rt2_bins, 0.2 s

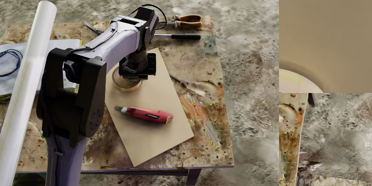R 290 -243 282, 48 6 -87, 13 -99 0, 49. L 453 87 18, 15 2 -99, 1 -100 -1, 8. Camera -19 13 720, 51 9 -86, 4 -100 -8

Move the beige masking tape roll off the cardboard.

0 131 144 118 130 125 145 120 128 131 136 127 125 130 255
